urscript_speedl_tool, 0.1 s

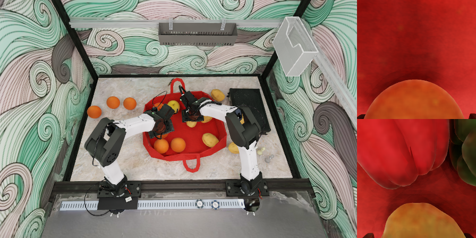R 80 916 589, -6 93 36, 100 2 9, 73. L -85 901 497, 3 94 35, 95 -14 28, 85. Camera 949, 1 84 54, 100 -1 0

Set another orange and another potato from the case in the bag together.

speedl(in_tool([0.000, -0.004, -0.002, 0.00, 0.00, 0.00]), a=5) # right
rq_move(59) # right
speedl(in_tool([-0.006, -0.001, 0.003, 0.00, 0.00, 0.00]), a=5) # left
rq_move(31) # left
